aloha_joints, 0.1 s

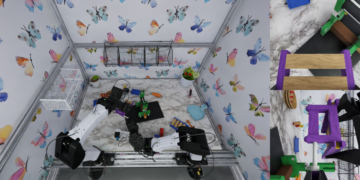R joints 82 108 52 43 62 -73, 203 105 164, 94 33 -11, 14 -6 99, 10. L joints -27 78 67 -44 4 3, 310 138 189, 48 -31 -82, -52 -85 2, 83. Camera -117 68 881, 63 0 -78, -1 -100 0
[-0.473, 1.355, 1.164, -0.771, 0.072, 0.050, 0.87, 1.439, 1.885, 0.910, 0.744, 1.088, -1.272, 0.11]

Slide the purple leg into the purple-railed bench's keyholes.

[-0.473, 1.357, 1.163, -0.770, 0.073, 0.048, 0.44, 1.441, 1.884, 0.907, 0.751, 1.089, -1.271, 0.26]
